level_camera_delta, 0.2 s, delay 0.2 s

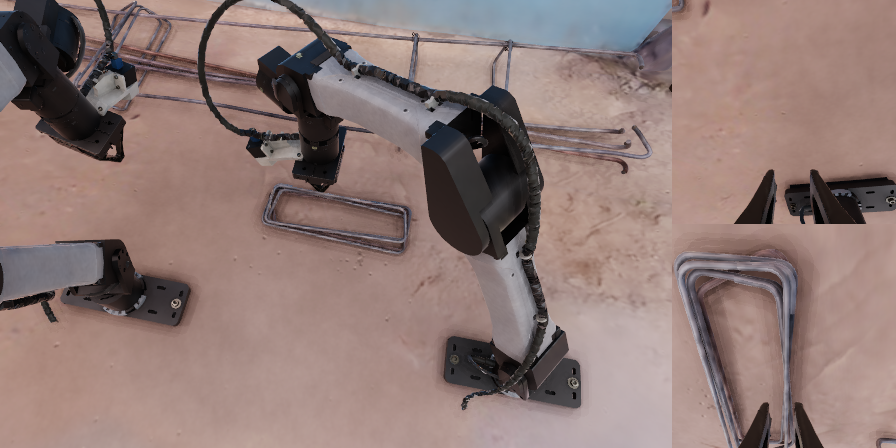R -22 641 350, 1 100 -7, 20 7 98, 19. L -352 575 365, -2 100 9, 92 6 -39, 27. Camera 713, 0 92 39, 100 0 0

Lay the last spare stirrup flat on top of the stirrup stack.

R536395515534508522508 L500500500500500500501
